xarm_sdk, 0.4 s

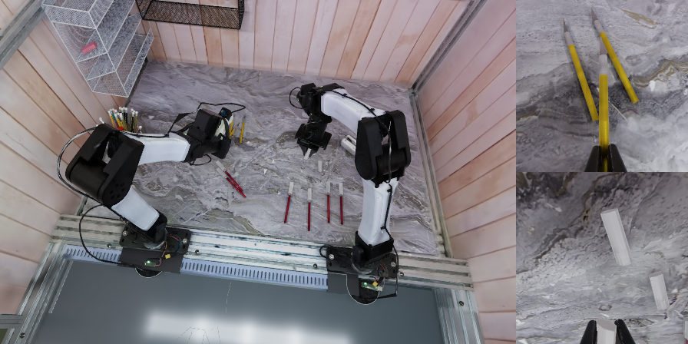R 329 -135 51, -12 1 -99, -34 -94 3, 11. L 337 155 51, 61 -24 -76, -38 -93 -1, 6. Camera -192 -1 850, 47 3 -88, 11 -99 2
right.set_servo_cartesian([329.2, -134.8, 51.5, 178.0, 6.8, -20.1])
right.set_gripper_position(102)
left.set_servo_cartesian([336.5, 154.9, 50.6, -179.1, -40.8, -22.9])
left.set_gripper_position(59)

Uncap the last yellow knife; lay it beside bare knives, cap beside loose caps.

right.set_servo_cartesian([312.1, -140.2, 44.3, 180.2, 8.5, -1.4])
right.set_gripper_position(0)
left.set_servo_cartesian([385.8, 188.7, 47.4, -178.9, -43.8, -2.3])
left.set_gripper_position(0)
